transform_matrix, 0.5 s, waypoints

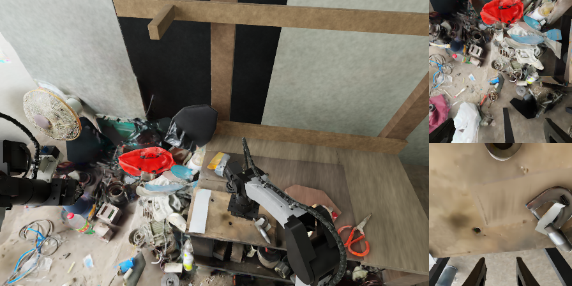R 306 -164 73, -2 -2 -100, -29 -96 2, 33. L 277 354 310, 48 0 -88, -1 -100 0, 93. Camera -41 -60 874, 66 -1 -75, -1 -100 0
right matrix: 0.957 -0.290 -0.016 0.306 -0.290 -0.957 -0.015 -0.164 -0.011 0.020 -1.000 0.073; gripper: 0.033
left matrix: 0.878 -0.006 0.479 0.277 -0.006 -1.000 -0.002 0.354 0.479 -0.001 -0.878 0.310; gripper: 0.093

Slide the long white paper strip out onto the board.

right matrix: 0.986 -0.165 -0.011 0.312 -0.166 -0.986 -0.008 -0.024 -0.010 0.010 -1.000 0.053; gripper: 0.028
left matrix: 0.878 -0.006 0.479 0.276 -0.006 -1.000 -0.002 0.354 0.479 -0.001 -0.878 0.310
